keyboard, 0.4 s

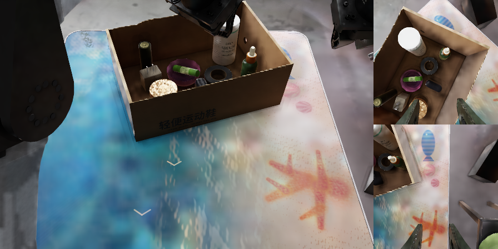R 243 348 442, 0 93 36, 100 0 -1, 35. L 49 370 513, 34 87 35, 71 0 -70, 49. Camera 554, 0 78 63, 100 0 0

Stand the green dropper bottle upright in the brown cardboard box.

L> a16 r1 s7 k1 q2
